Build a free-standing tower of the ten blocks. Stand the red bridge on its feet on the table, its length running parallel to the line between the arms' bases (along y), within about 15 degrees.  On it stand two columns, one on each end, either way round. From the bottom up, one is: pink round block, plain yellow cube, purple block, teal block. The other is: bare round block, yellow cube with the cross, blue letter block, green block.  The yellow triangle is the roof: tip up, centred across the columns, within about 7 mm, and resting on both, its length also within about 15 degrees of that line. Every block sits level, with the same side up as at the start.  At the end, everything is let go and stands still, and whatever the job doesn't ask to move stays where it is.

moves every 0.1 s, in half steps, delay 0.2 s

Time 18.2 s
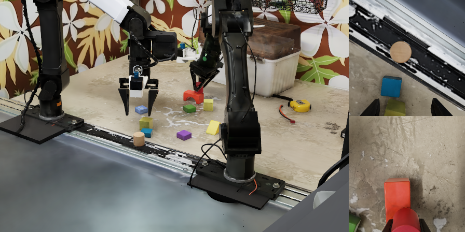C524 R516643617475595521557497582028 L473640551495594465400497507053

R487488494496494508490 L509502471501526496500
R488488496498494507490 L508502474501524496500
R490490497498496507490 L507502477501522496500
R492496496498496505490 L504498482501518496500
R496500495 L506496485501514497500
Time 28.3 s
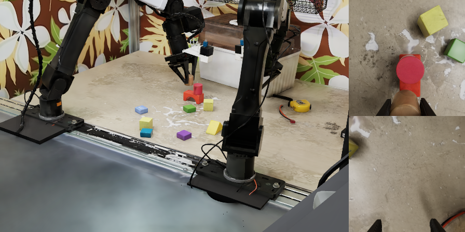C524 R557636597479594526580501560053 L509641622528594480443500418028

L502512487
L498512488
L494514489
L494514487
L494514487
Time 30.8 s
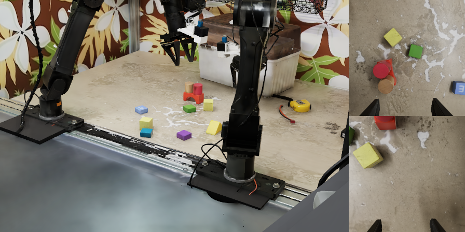C524 R546634600476594522559497581053 L504619609520595475425498434054

R420516494494450506500 L444472416498554494500
R418524490492448507500 L448482416497556492500
R421530487490450508500 L449492420497556492500
R426542487492450507500 L451500424496554493500
R427550489494452506500 L455502424497554491500
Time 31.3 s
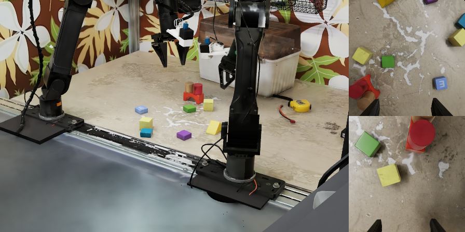C524 R534635602471595515533496594053 L495619595510595470409497459054

R441550488494460506500 L458504428497552491500
R452544491494470506500 L462506431496552489500
R470530493496482508500 L460510433497550491500
R482518496496490508500 L459516436497548491500
R484512495496492508500 L460520438497546491500
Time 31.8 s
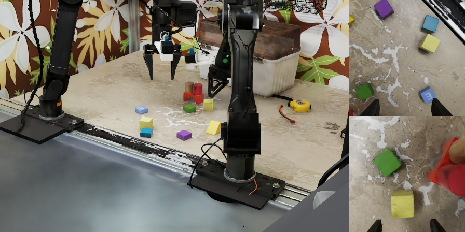C524 R525642601469595506512498599053 L487625581500594467401496490054

R483512493496494506500 L463522441497546491500
R484514491494496506500 L469528447497542491500
R483516489494496506500 L476530455497538491500
R486514490494496506500 L483520468499528492500
R489510491495498504500 L490516478499520490500
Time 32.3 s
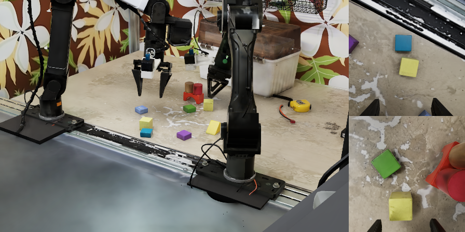C524 R524642601468594506510497599053 L480634569490594467401496517054

R493506492 L493514486499516492500
R497502492 L492516488498514494500
R499502492 L492512490498512494500
R502502493 L493510492499510496500
R502502493 L492506494499508498500
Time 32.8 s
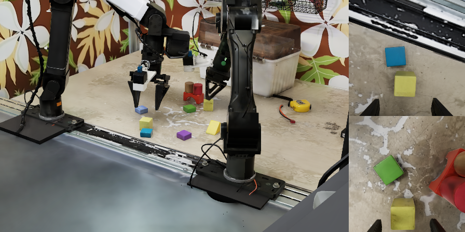C524 R523643601466594505509498600053 L478639566490594467403499525054

R501502496 L492504494499508498500
L492508496499508498500
L490512497498506501500
L490510497
L490506497
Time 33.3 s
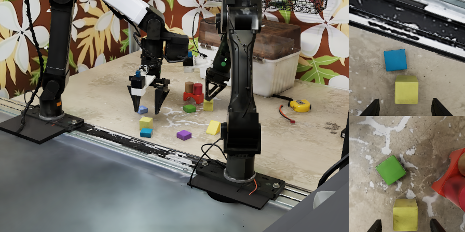C524 R523643600466594504509499600053 L478642565491594468404500527054

L490504497
L489500498499506503500
L489500498499506504500
L487500498499504504500
L487498498499504504500
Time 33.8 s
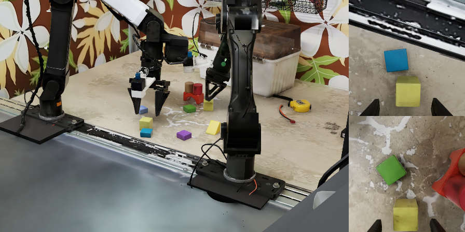C524 R523643600466594504509499600053 L479643565492594468404502528054

L487498500
L489498499
L491498499
L494498500
L496498499
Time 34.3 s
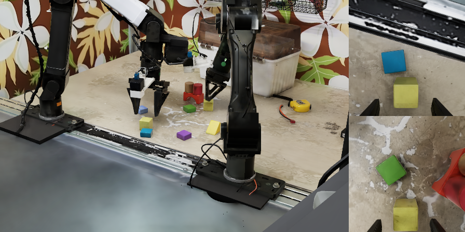C524 R523643600466594504509499600053 L478643565491594468404501529054

hold
hold
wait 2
R500510500
R498522501500502500500
R497536503
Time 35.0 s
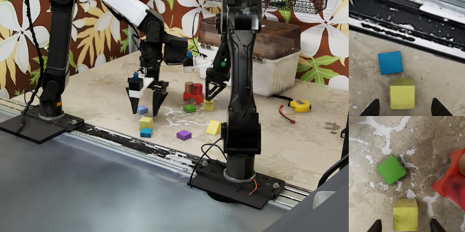C524 R523644600466594503509500600053 L477643565489594468404500530054

R497542510
R498536513
R501532515
R503524514
R502518512
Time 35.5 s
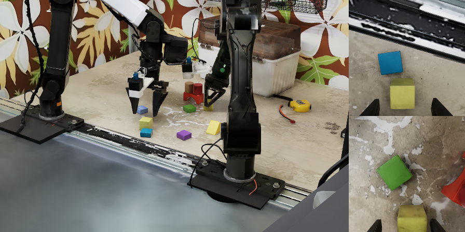C524 R522649599466594503510501599053 L477643565489594468404500530054

R501516510
R501516508
R502516506
R501514504
R501508504
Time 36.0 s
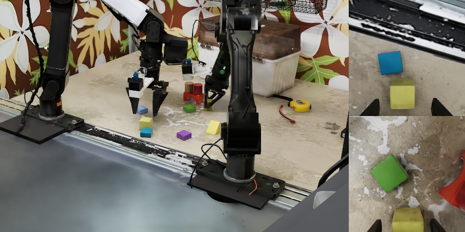C524 R522650600466594504510500599053 L477643565489594468405500530054

R501502504
R501500502502502499467
R501500502502502499467
R502500499502500499481
R502498499500500500492
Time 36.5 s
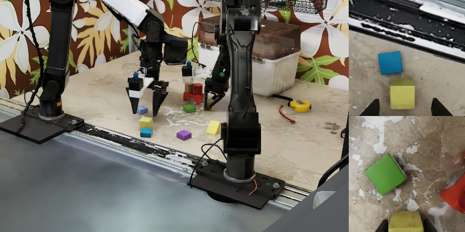C524 R522651600466594504510500599029 L477643565489594468405500530054

R501476497499500498492
R501456496499502498492
R494414506500508500490
R487374517500514500490
R472362543504528501490
R462376551504538501490
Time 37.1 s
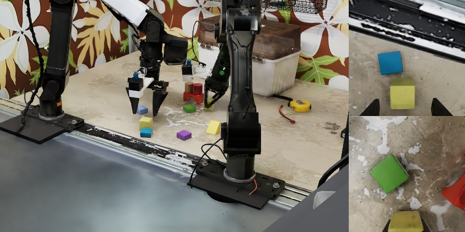C524 R522646602466594503513501599028 L477643565489594468405500530054

R455420549498546501490
R460456545494548500490
R474488534492542501490
R482508529491538499490
R487506530493532498490
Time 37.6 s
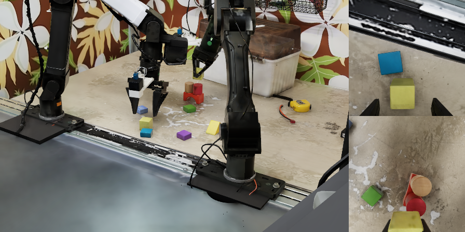C524 R513630613467593514535498594028 L477643565489594468405500530054

R485496537499528498490
R485490537504524499490
R486490528504520499490
R490490527504516501490
R493492530506512500490
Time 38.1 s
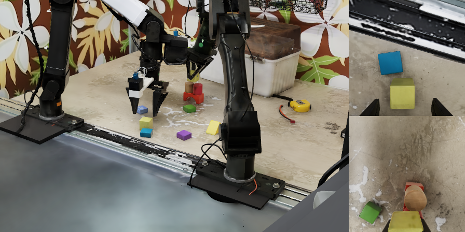C524 R510633616470594514550503587028 L477643565489594468405500530054

R493496530508510499490
R493500530508510499490
R491498529508508499490
R493496523508506499490
R496494520508504499490
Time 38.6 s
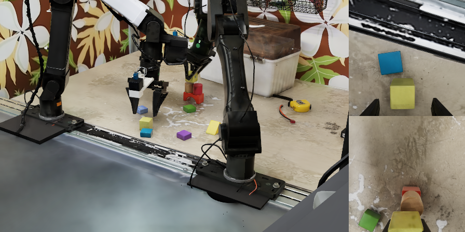C524 R509634618471594516556503583028 L477643565490594468405500530054

R498490520508502499490
R498490518506502500490
R499490515506500498490
R499490515506500498490
R499492509
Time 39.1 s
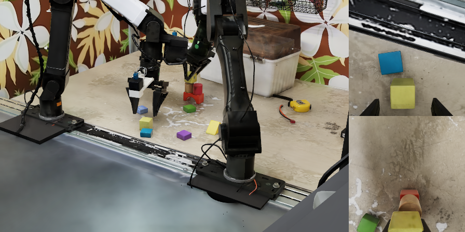C524 R509635619472594517557502582028 L477643565490594468405500530054

R498494505
hold
hold
hold
hold
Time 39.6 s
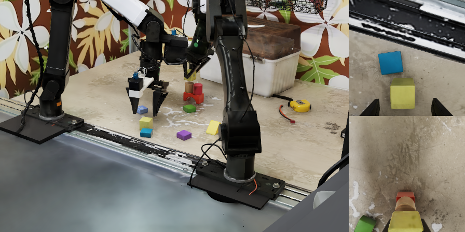C524 R509633621472594519557500582028 L477643565490594468405500530054

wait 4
R499508498
R497516499
R497520499
R499522496
R499520496
R499516496
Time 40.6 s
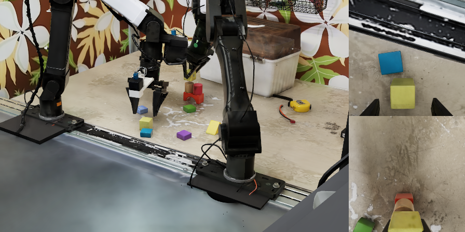C524 R508635621472594520557500582028 L477643565490594468405500530054

R499512496
R501514496
R500514494
R500514494
R500512494 L502514495
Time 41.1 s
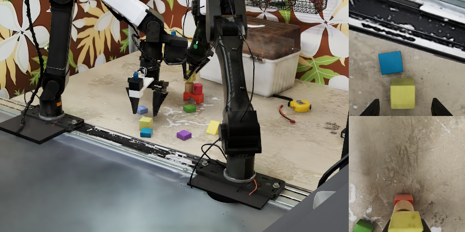C524 R508635621472594520557499582028 L477643565490594468405500530054

R499506498 L502526489
L502540489
L504550492
R501502497500500500526 L506546498
R499502498500500500526 L504540501
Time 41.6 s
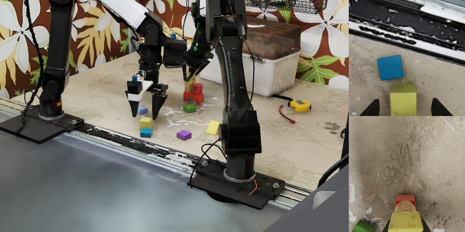C524 R508637621472594519557500582029 L477646563491594468405501531054

R501478497500500500519 L504528501
R503448501 L502520499
R510420492503504501500 L500518500499496504500
R515404482503508503500 L497518499500496506500
R521404468501512502500 L496518499500496506500
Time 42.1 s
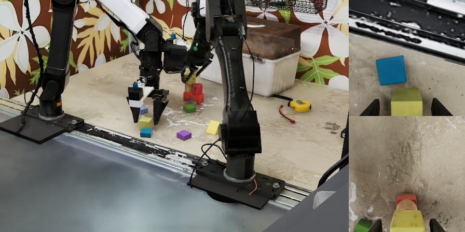C524 R508634621472594520557500582052 L478649563492594468405503531054

R531412447504520505500 L496516499500496506500
R539416436508526506500 L496514499500498506500
R545444428511530507500 L498508501
R548468443517532507500 L500504500
R548490454519534506500 L502500499500500500466
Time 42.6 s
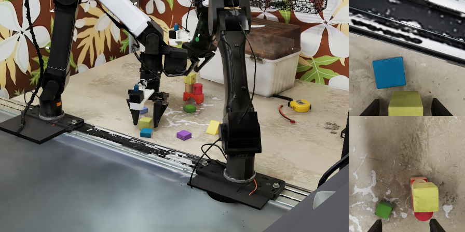C524 R511626608473595518564504576052 L477651563490594468404500529054

R546496461519534506500 L502498499499500498466
R545490466523534505500 L502498499499500498482
R546484467525534506500 L502498499500500500492
R547482465525536504500 L507480508500496500492
R547482465525536504500 L511460515500490500492
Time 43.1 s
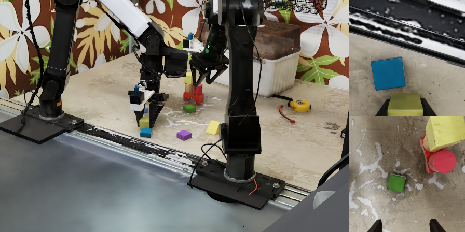C524 R519632593475594524578505563052 L478652563490594468404500529029

R544486468523534505500 L526442533500478500490
R544486468520532504500 L538430548499466498490
R537482483520526502500 L531438547499468498490
R537484479520526502500 L531440548498464501490
R538488470520528502500 L534442550498460501490
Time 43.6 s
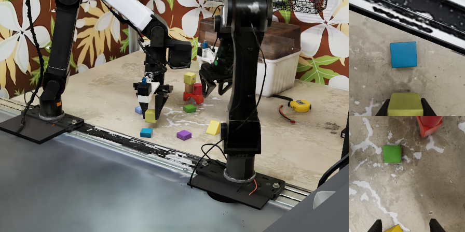C524 R526635580479592534588503547052 L483645569495594467401500517029

R533488478517524501500 L528450539498468501490
R536486475517524501500 L533456546498464501490
R540488474520528502500 L531462548499460503490
R544494462517530501500 L543458559499454503490
R540492463515528501500 L551460569499448503490
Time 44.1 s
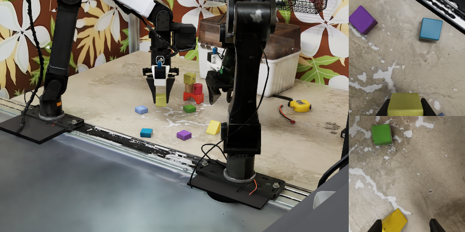C524 R531638571483590540594502534052 L490637577502594467400501496029

R515482482515512499500 L551464569497448503490
R493480492515498499500 L548466566497448503490
R466478488512482498500 L548468566497448503490
R447480480510472499500 L550468565496448501490
R433480472508464499500 L553472569498446501490
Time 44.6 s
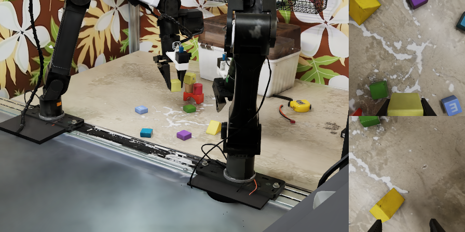C524 R533639563486588545596502528052 L500631591513594469407501464029

R431484464506462500500 L554474570498446501490
R430492461504460501500 L554480570498446501490
R428498457503460501500 L554484572500446500490
R431508460503460501500 L552492573500446500490
R439514464503464503500 L547498571502450499490
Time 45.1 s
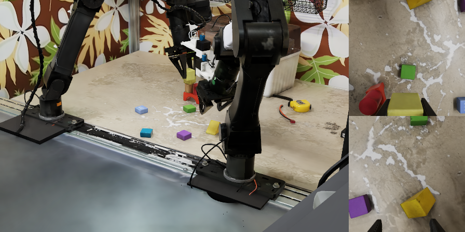C524 R519638557476587542587500550052 L510627603521594473422499437029

R456510477503474503500 L536500557502460499490
R465508489508480504500 L527500548504470499490
R469504502510484505500 L524498538507478496490
R470508504510486505500 L523496537509484495490
R474506505510488505500 L520496535509486495490
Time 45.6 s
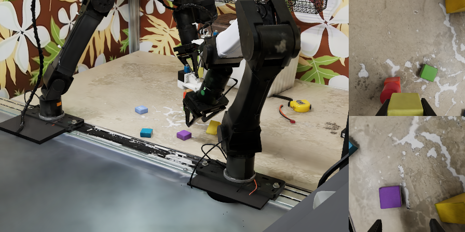C524 R511643549470589535577501563052 L516629609524594475438495421029

R477502508510490505500 L520496535509488495490
R482498510508492506500 L518494534508490493490
R485496511508494506500 L517492532508494493490
R484500510508494506500 L516490528508496493490
R484504508508492504500 L515490526508496493490
